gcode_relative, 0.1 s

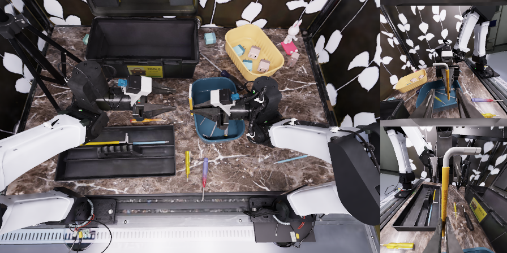R 261 -33 180, 3 100 -7, 99 -2 16, 7. L 259 31 242, 3 -100 -4, -98 -2 -21, 41. Camera 0 0 700, 38 -3 -93, -1 -100 3

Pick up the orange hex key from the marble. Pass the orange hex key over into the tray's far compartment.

T1 G91 G1 X0.4 Y3.4 Z1.4 A0.1 B-0.2 C0.0 S0.0
T2 G91 G1 X0.1 Y-2.7 Z0.9 A0.0 B0.0 C0.0 S42.0
